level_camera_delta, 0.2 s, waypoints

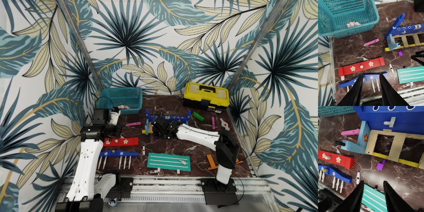R 5 777 381, -32 89 32, 94 25 24, 45. L -225 656 367, 11 83 55, 98 0 -19, 38. Camera 893, 2 78 63, 100 -2 0

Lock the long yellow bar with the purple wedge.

R503526500492521484501 L500500500500500500499
